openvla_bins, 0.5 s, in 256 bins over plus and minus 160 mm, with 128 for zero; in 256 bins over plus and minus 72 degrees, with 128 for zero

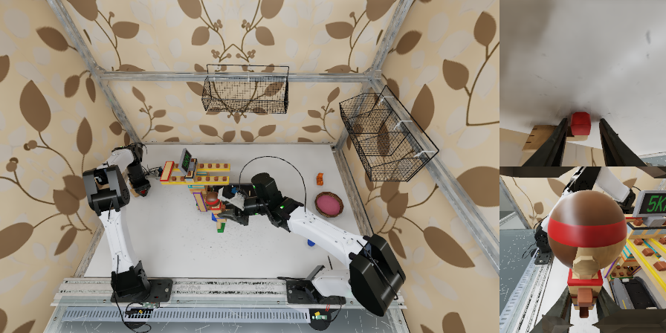R -95 148 694, -93 19 31, 5 -77 63, 31. L -520 118 1000, -13 72 68, 63 59 -50, 46. Camera 867, 0 -63 -78

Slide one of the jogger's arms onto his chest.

128 128 128 128 128 128 16 128 128 128 128 128 128 3
